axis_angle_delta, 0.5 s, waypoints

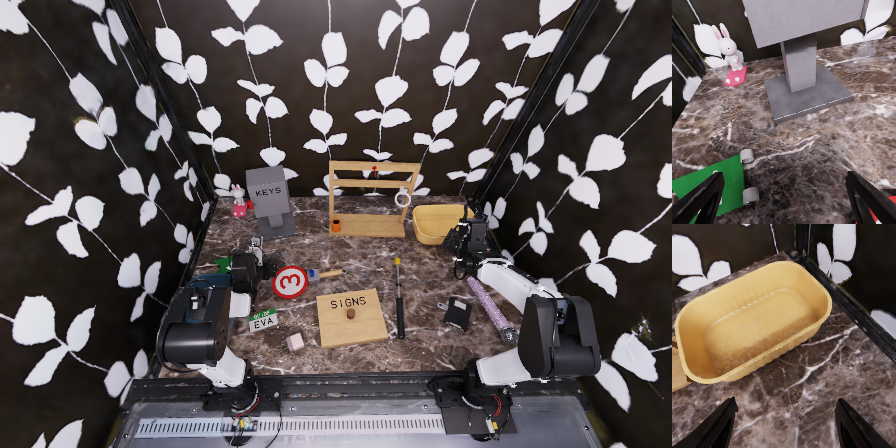R 406 -356 140, 72 -33 -62, -49 -87 -10, 70. L 395 318 81, 91 6 -42, -1 -99 -17, 94. Camera -131 74 873, 64 -2 -77, -1 -100 1

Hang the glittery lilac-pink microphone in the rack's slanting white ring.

right position: -8.6 -3.4 -2.8; rotation: 0.56 0.01 -0.83 49.7; gripper: 7.0
